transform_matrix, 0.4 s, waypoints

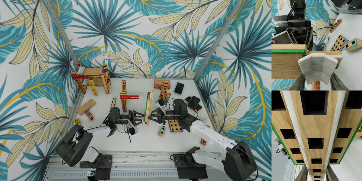R 218 -41 226, 9 97 -23, 92 -17 -36, 31. L 215 9 194, 8 -99 -6, -37 3 -93, 43. Camera -114 65 896, 62 -2 -78, -1 -100 2
right matrix: 0.391 0.916 0.090 0.218 0.179 -0.171 0.969 -0.041 0.903 -0.363 -0.231 0.226; gripper: 0.031
left matrix: -0.927 -0.365 0.082 0.215 -0.099 0.026 -0.995 0.009 0.361 -0.930 -0.061 0.194; gripper: 0.043

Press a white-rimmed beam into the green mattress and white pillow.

right matrix: 0.384 0.919 0.088 0.218 0.174 -0.165 0.971 -0.042 0.907 -0.357 -0.223 0.225; gripper: 0.000
left matrix: -0.926 -0.367 0.083 0.217 -0.101 0.029 -0.995 0.017 0.363 -0.930 -0.063 0.192; gripper: 0.000
